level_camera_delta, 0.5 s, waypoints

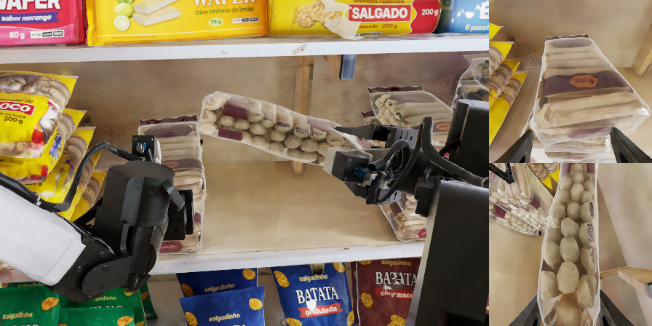R 137 308 540, -69 10 71, 18 -94 30, 50. L -136 400 551, -4 27 96, 100 0 4, 74. Camera 534, 0 52 85, 100 0 0

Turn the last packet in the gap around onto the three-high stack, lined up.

R500500500499501500494 L485485465492506483517
